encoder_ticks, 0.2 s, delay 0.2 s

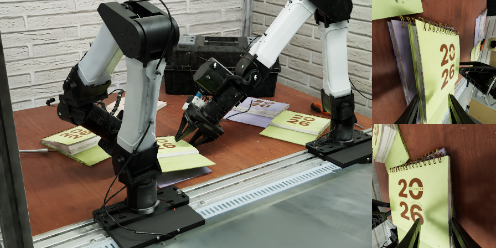R joints 67 101 48 4 5 78, 181 82 45, 33 57 -75, -11 -77 -63, 44. L joints 12 78 31 -49 48 13, 182 214 62, 10 -74 -66, -1 -67 75, 39. Camera -753 683 563, 77 -50 -39, -54 -84 1
2809,3199,2597,2094,2104,2937,44,2187,2932,2400,1495,2597,2196,39

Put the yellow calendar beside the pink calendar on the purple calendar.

2799,3211,2582,2218,2110,2906,44,2197,2961,2368,1577,2630,2166,39
